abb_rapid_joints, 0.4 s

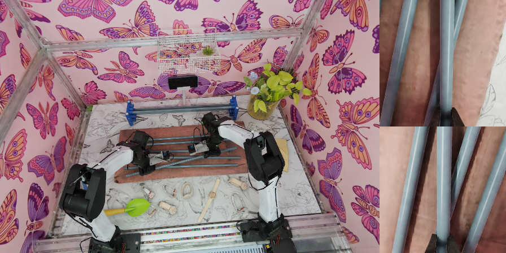R joints 24 120 87 -54 -16 -78, 350 -101 29, -7 29 -96, 98 20 -2, 12. L joints -19 102 61 -40 14 59, 303 153 30, 6 -28 -96, -98 -19 -1, 12. Camera -97 1 943, 56 -4 -83, -8 -100 -1
T_ROB_R: MoveAbsJ [23.7,120.0,86.5,-53.5,-16.2,-77.6], vmax, fine, tool0;
T_ROB_R: g_MoveTo 12.1;
T_ROB_L: MoveAbsJ [-19.3,101.6,61.1,-40.3,13.7,58.5], vmax, fine, tool0;
T_ROB_L: g_MoveTo 11.6;

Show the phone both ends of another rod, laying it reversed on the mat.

T_ROB_R: MoveAbsJ [23.7,118.6,89.7,-57.2,-16.3,-78.2], vmax, fine, tool0;
T_ROB_R: g_MoveTo 0.0;
T_ROB_L: MoveAbsJ [-19.3,99.5,63.8,-45.0,13.7,58.0], vmax, fine, tool0;
T_ROB_L: g_MoveTo 0.0;
